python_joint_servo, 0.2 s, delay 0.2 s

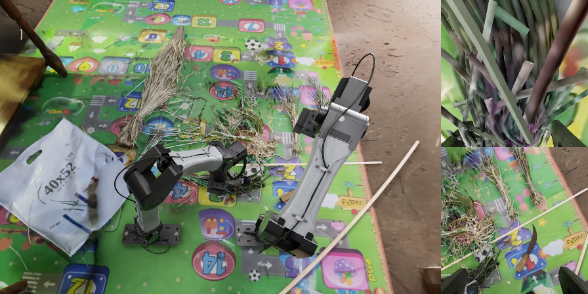R joints -28 75 101 -85 -1 0, 240 -323 339, 46 -23 -86, -45 -89 -1, 92. L joints -51 105 63 -50 0 48, 190 -36 23, -2 3 -100, -99 16 2, 75. Camera -117 -45 915, 47 0 -88, 1 -100 0
right.servo_j([-0.483, 1.307, 1.762, -1.485, -0.012, -0.008])
right.gripper.move(0.092)
left.servo_j([-0.896, 1.838, 1.099, -0.868, -0.003, 0.843])
left.gripper.move(0.075)

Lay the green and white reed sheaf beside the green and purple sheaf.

left.servo_j([-0.879, 1.740, 1.248, -1.093, -0.001, 0.829])
left.gripper.move(0.076)
